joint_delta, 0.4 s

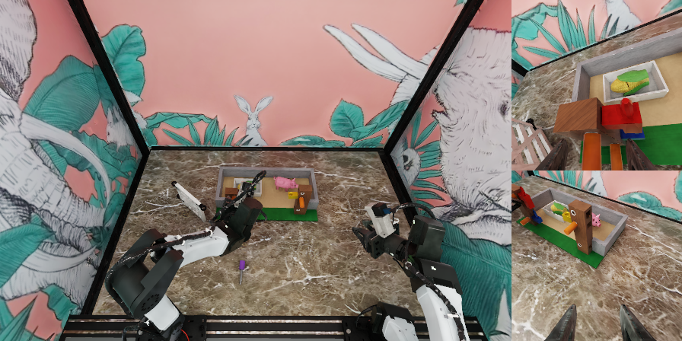R joints -13 40 35 -34 -38 -27, 245 -257 192, 73 45 -51, 52 -85 0, 42. L joints -45 93 46 10 -45 -4, 379 131 127, 89 16 -43, -1 -93 -37, 54. Camera -106 61 884, 64 0 -77, 1 -100 1

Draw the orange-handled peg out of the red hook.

R500500500500500500501 L501496499501499501501
